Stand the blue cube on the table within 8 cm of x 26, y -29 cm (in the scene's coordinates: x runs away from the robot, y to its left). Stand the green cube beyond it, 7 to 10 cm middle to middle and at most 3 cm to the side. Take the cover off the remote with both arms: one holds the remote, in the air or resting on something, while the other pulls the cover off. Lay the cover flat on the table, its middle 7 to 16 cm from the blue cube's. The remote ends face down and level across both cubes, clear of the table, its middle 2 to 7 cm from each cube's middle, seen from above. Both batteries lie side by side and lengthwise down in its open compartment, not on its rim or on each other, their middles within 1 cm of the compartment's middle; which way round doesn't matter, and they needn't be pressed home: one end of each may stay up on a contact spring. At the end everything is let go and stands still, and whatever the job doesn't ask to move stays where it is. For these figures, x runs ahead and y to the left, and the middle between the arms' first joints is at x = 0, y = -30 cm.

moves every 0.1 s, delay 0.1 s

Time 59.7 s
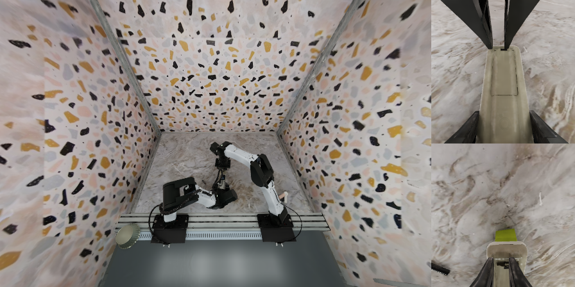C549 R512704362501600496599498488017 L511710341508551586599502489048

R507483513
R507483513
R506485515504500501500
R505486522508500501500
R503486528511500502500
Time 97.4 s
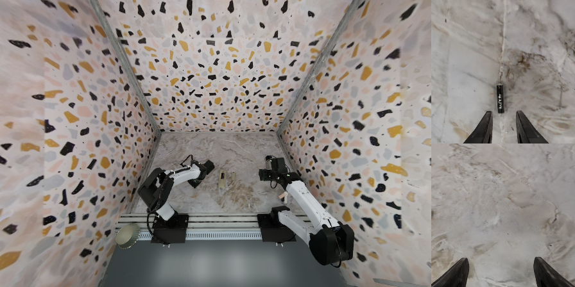C549 R580687349495583556600501508070 L462706341465591523557501582026

L497499498
L497500498
L498500498
L498500498
hold
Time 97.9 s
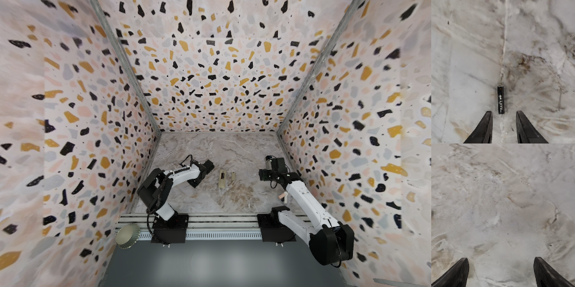C549 R580687349495583556600501508070 L461705341464591523556502583026

hold
hold
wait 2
L493508504
L487515508
L484519511501500500500
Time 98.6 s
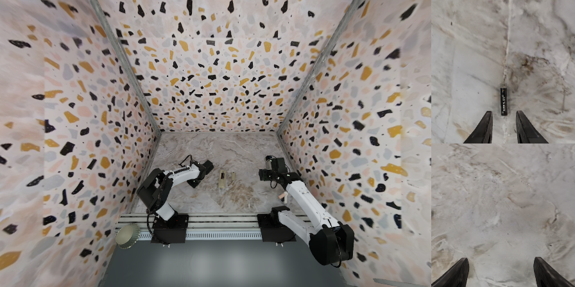C549 R580687349495583556600501508070 L458707340463591520555504584026

L493514512
L501514511502502499500
L505515509502503499500
L504518507
L503518505
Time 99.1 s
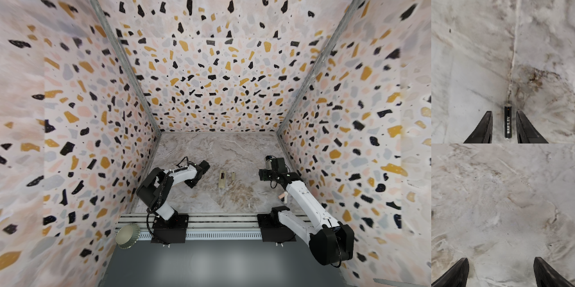C549 R580687349495583556600501508070 L455712341463591521554502584026

L504516505
L504513506
L503513505
L503514504
L502514504
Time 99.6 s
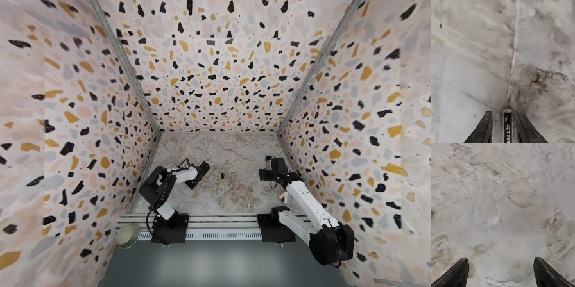C549 R580687349495583556600501508070 L456715342464591522555501584026

L503511504
L503508504
L503507504
L502507503
L502507503
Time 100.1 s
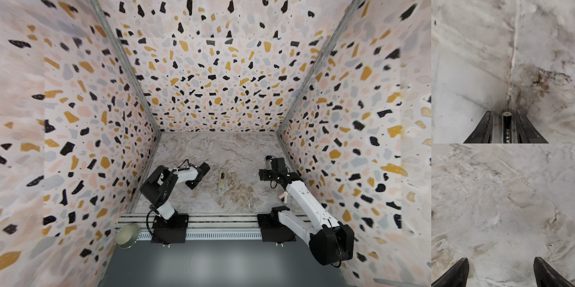C549 R580687349495583556600501508070 L456717342464591522555501584026

L502505502
L501503501
hold
hold
hold
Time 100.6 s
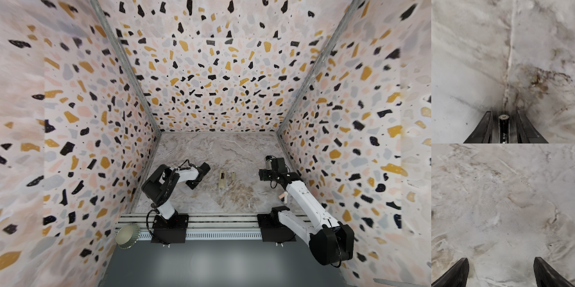C549 R580687349495583556600501508070 L456718343464590523556501583026

hold
L500501499499500500495
L500500499499500500495
L500500499499500500494
L500500499499500500494
L500500499499500500494
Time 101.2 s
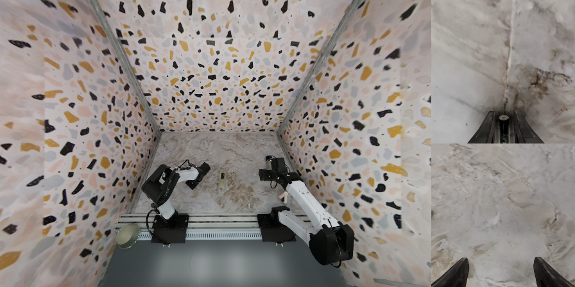C549 R580687349495583556600501508070 L456718343463590523556502583018

L500500499499500500494
L501500499499499499494
L501500499499499499495
L501500499499499499495
L501500499499499499495
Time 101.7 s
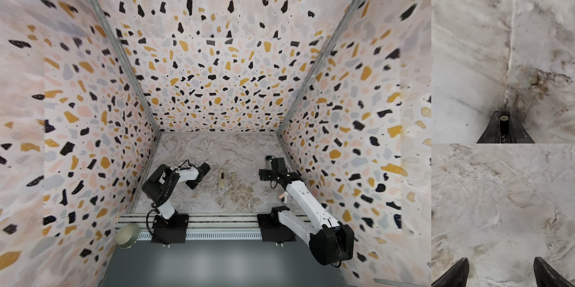C549 R580687349495583556600501508070 L456718343463590523556502583009

L501500499500500499495
L501500499500500499495
L501500499500500499507
L501483499
L501465499
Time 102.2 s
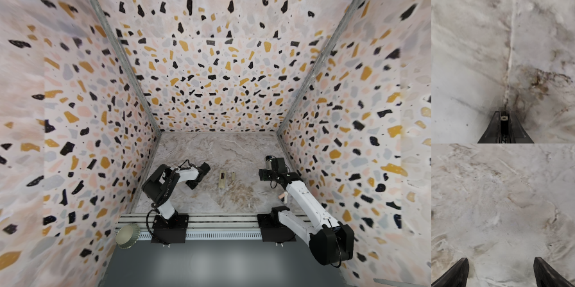C549 R580687349495583556600501508070 L456718343463590522556503583009

L501448501
L502437504
L507442500503506501500
L512451495503511503500
L521468493504518505500
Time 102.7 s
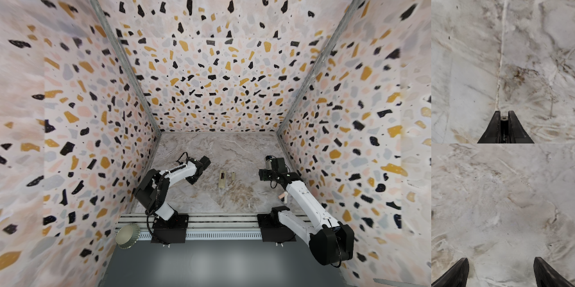C549 R580687349495583556600501508070 L460699343466591525560501580009

L528479495507523505500
L531485500511525505500
L532487504514525504500
L534488507516525504500
L535489508516525503500
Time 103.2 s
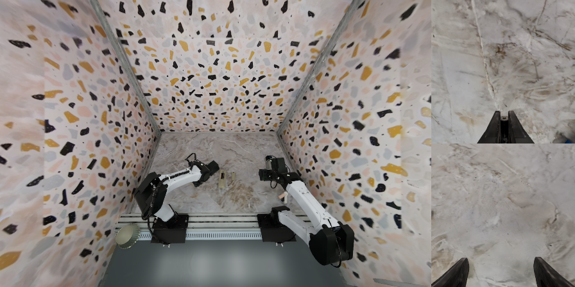C549 R580687349495583556600501508070 L474697339472588539582501557009

L538488510517525503500
L539489510518526503500
L540489510518526503500
L541490509518525503500
L543490510519525503500
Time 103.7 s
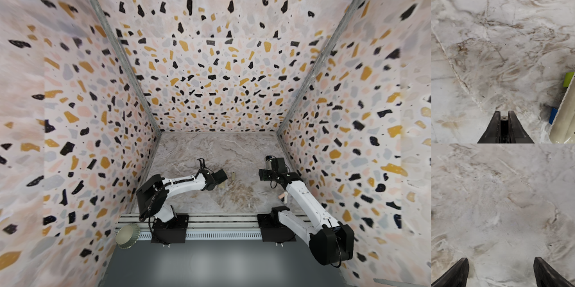C549 R580687349495583556600501508070 L488696339485581556597499526009

L545491510519525502500
L543491509519523502500
L540489510518519501500
L536487510517516500500
L526487510515511499500
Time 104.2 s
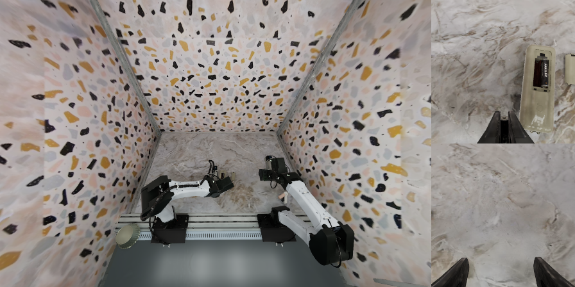C549 R580687349495583556600501508070 L501697338498575567600502500009

L520488513513508498500
L516490516511505498500
L515491517510504498500
L514491516510503498500
L513489516510503497500
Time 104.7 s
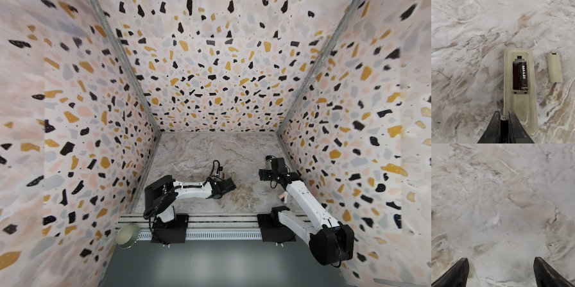C549 R580687349495583556600501508070 L506698340504571570599504490009

L513488517510502496500
L513488517510502496500
L511489515509501496500
L509488512508501496500
L507487510508500496500
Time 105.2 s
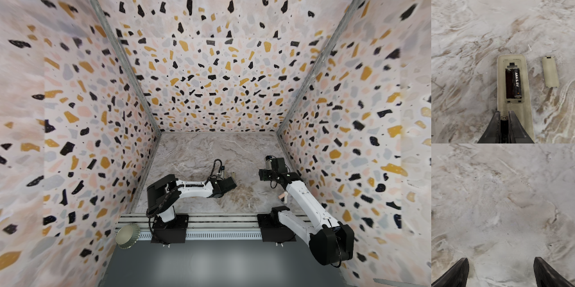C549 R580687349495583556600501508070 L508699343506570571599505487009

L506487509508499496500
L506488509507499496500
L505488509507499496500
L505489508506499496500
L503491506505499497500
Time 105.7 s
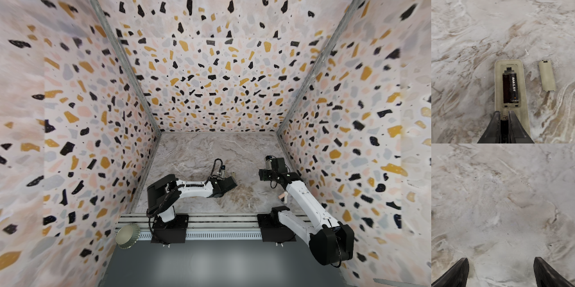C549 R580687349495583556600501508070 L509697344508567574599504486009

L501494504503499498500
L500496502
L500498500
hold
hold
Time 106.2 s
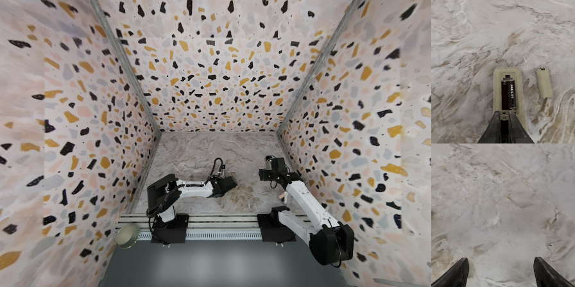C549 R580687349495583556600501508070 L509696346508565576599503487009

hold
L501501509
L503503518
L505504526499499499500
L510507528
L515508528497502499500
L519506528497503498500
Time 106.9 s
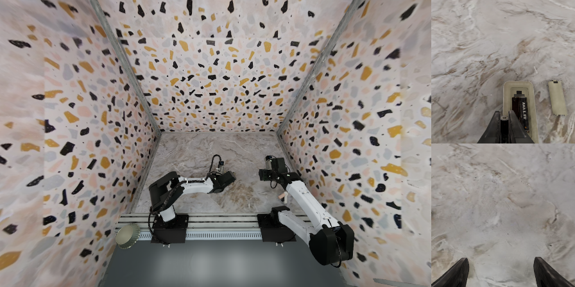C549 R580687349495583556600501508070 L507698356503564576600505492009

L519508524498504497500
L518510520498504497500
L516513511498504497500
L516513505498504497500
L515509499498504496500
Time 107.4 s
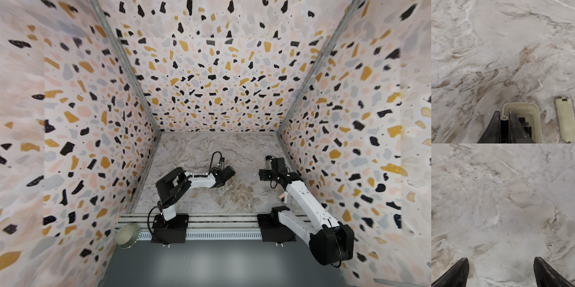C549 R580687349495583556600501508070 L508701361503565576600505492009

L513509495498504497500
L510510491497504498500
L507510489497503498500
L506510489497503499500
L505510486496503499500
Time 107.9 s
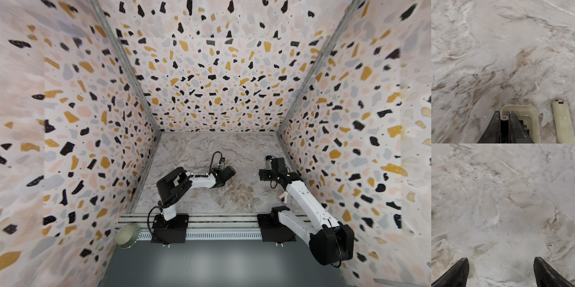C549 R580687349495583556600501508070 L509700362504563578600504492009

L505510483495503499500
L505511483495503499500
L504511485495503499500
L503511487494503500500
L503511488494503500500
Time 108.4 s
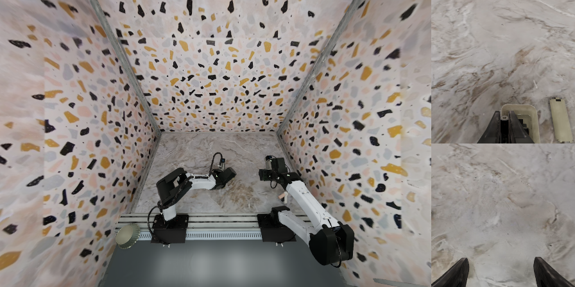C549 R580687349495583556600501508070 L510700360504562578600503492009

L503511488494503500500
L503511488494503500500
L503511489494503500500
L502510491495503501500
L500510493495503502500
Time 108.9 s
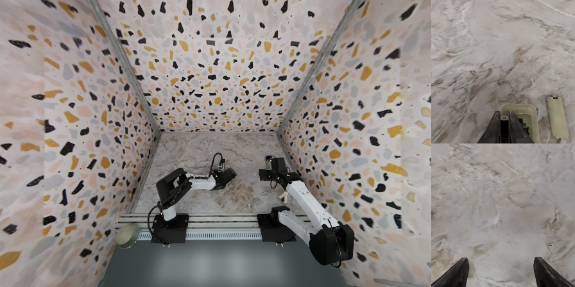C549 R580687349495583556600501508070 L510700359505562578600501492009

L499509494496502502500
L499509495496502502500
L499508495497502502500
L499508496497501502500
L498508496497501502500
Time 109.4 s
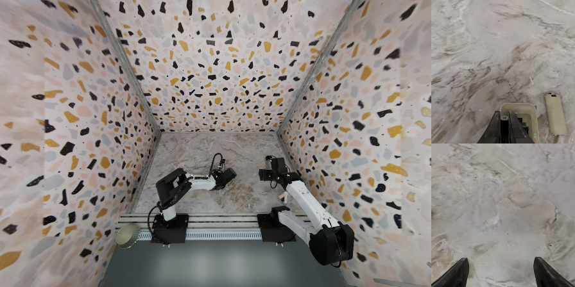C549 R580687349495583556600501508070 L511701359507563577600501491009

L498507497498501502500
L498507497498501502500
L498507497498501502500
L498507497498501502500
L498507497498501502500
L498507497498501502500
L498507497498501502500
L498507497498501502500
L498507497498501502500
L498507497498501502500
L498501497498501502500
L498495497498501502500
L498489497
L499482499
L502475498
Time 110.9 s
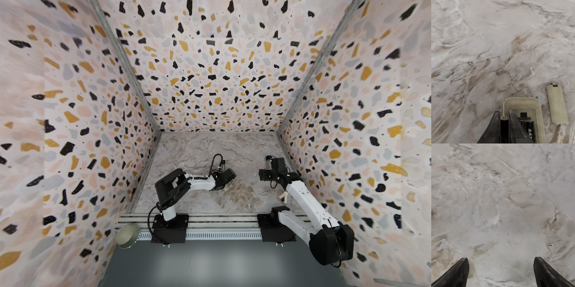C549 R580687349495583556600501508070 L509704354506571571599505487009

L506464500507497496500
L510460498510496493500
L511460499511495492500
L510462502512494491500
L507465509513493492500
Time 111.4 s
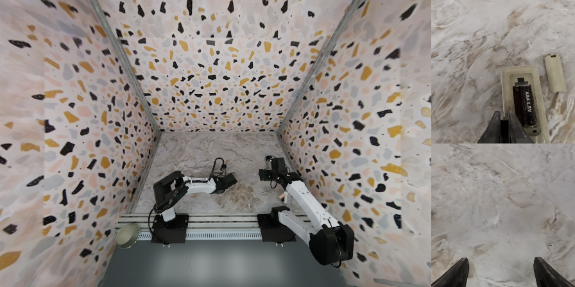C549 R580687349495583556600501508070 L510704345506575566598507483009

L506465512514493492500
L505466513514493493500
L505466513514493493500
L504466512514493493500
L504467512514493493500
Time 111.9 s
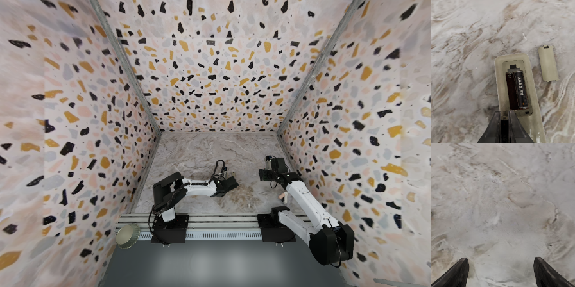C549 R580687349495583556600501508070 L511704341506575566598506483009

L504467512514493493500
L503467514514493493500
L503468517514493493500
L502468520514493493500
L503468521514493494500
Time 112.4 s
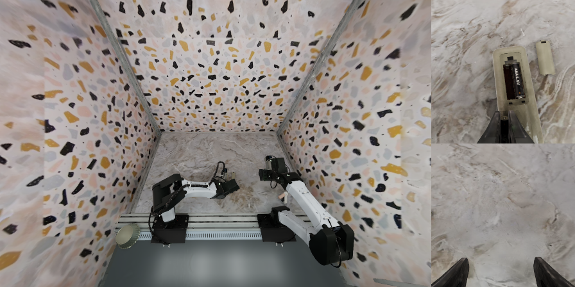C549 R580687349495583556600501508070 L511703339506575566598506484009

L503468521514494494500
L504467521515494494500
L505469520514494494500
L505475517512495495500
L504482513509496496500
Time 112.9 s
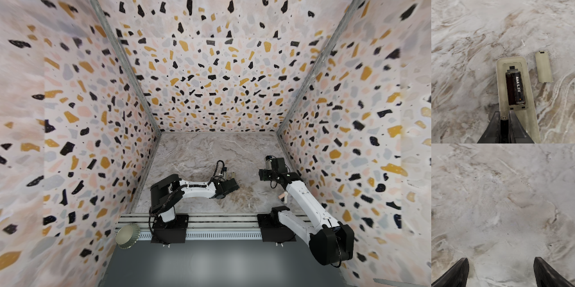C549 R580687349495583556600501508070 L511698342507570571599504487009

L503488509506498497500
L501493505503499499500
L501496502
hold
hold
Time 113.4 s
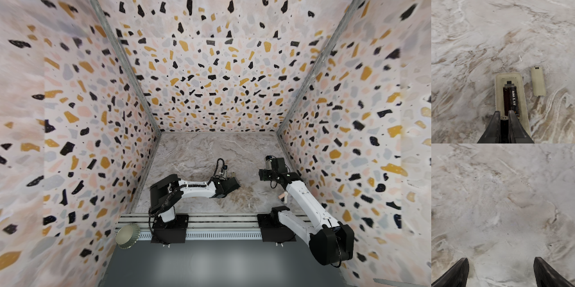C549 R580687349495583556600501508070 L513695344507565575599502489009

L498503499
L498503499
L498503499
L498503499
L499502499
L499502499
L499502499
L499502499
L500502499
L500502499
